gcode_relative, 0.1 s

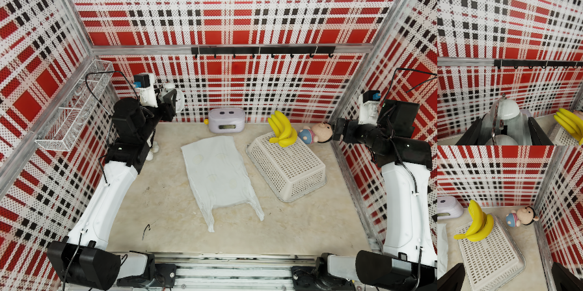R 374 -366 394, 83 -6 -55, -7 -100 1, 94. L 439 218 476, 96 -29 5, -29 -95 10, 52. Camera -104 40 893, 62 2 -78, 2 -100 -1

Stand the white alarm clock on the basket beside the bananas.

T1 G91 G1 X0.0 Y0.0 Z0.0 A0.0 B0.0 C0.0 S94.6
T2 G91 G1 X-0.7 Y-7.6 Z-2.4 A0.0 B0.2 C-0.8 S11.4
